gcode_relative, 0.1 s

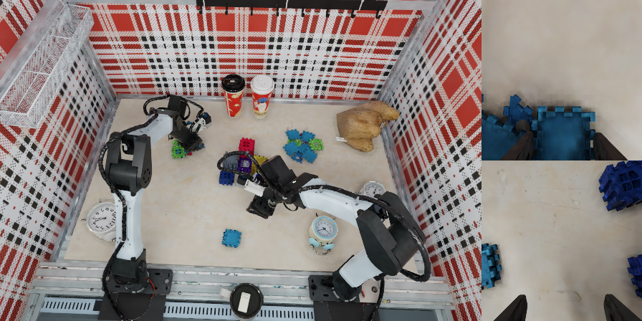R 241 -34 71, 17 52 -83, 94 -35 -3, 64. L 503 191 22, 30 -30 -91, -77 -64 -4, 48. Camera -169 -8 942, 54 2 -84, 4 -100 0

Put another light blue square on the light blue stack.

T1 G91 G1 X22.1 Y-14.6 Z4.6 A0.3 B0.8 C-6.7 S65.4
T2 G91 G1 X0.0 Y-0.8 Z4.0 A0.0 B0.0 C0.0 S37.2
